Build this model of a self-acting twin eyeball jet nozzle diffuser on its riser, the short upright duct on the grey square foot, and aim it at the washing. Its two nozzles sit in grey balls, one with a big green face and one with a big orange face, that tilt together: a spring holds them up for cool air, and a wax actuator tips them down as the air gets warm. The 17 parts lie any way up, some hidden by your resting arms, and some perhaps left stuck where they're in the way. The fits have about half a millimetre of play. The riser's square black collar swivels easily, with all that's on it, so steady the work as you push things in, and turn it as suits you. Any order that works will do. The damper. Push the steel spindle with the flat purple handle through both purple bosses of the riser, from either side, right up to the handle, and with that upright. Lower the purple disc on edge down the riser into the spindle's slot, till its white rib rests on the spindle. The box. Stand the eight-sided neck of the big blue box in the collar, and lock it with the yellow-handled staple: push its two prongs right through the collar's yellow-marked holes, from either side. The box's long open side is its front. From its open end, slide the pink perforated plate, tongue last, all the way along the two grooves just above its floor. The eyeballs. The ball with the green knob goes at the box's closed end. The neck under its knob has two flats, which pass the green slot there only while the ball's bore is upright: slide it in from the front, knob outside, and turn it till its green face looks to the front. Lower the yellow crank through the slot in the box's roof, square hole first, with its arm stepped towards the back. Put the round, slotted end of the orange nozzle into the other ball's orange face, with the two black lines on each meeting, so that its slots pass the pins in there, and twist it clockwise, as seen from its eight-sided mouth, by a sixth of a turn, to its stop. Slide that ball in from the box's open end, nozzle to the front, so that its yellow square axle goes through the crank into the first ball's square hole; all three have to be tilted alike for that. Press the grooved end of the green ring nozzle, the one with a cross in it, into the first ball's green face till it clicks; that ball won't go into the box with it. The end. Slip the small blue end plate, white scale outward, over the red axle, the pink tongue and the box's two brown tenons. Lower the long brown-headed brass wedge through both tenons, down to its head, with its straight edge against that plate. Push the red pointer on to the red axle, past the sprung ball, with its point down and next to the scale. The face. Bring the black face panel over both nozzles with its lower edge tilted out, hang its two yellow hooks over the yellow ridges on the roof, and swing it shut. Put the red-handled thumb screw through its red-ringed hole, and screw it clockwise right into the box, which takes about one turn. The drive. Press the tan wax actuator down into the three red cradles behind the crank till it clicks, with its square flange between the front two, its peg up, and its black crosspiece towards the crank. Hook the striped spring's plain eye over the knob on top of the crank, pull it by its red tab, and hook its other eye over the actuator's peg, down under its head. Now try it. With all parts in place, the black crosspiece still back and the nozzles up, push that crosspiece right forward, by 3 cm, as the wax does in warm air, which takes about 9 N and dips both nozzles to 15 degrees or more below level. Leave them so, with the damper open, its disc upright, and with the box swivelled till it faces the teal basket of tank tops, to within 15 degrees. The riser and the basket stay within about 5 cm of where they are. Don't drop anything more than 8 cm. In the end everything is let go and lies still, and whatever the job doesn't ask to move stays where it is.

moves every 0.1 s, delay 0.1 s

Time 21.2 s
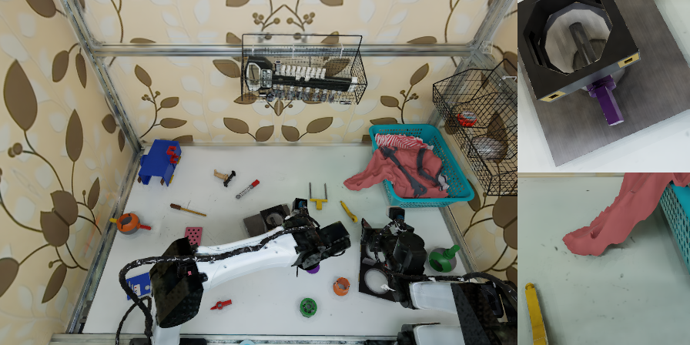C550 R588701366503530595600500496094 L516685343489582556597521488068

L502458475484545513500
L506467478485545512500
L510485484485545513500
L514499489485545514500
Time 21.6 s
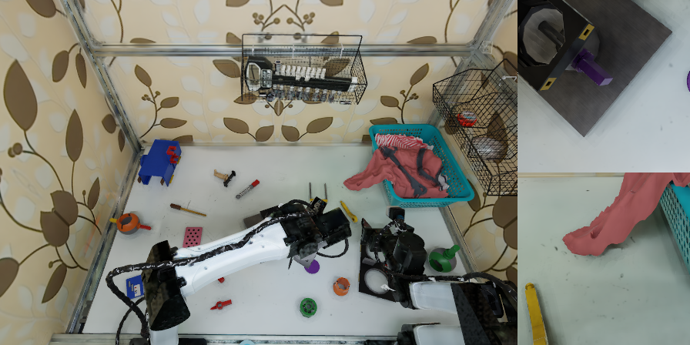C550 R588701366503530595600500496094 L517675336498589545579529447068

L520514496484544514500
L524527501484544514500
L526532503483544512500
L527530502483545509500
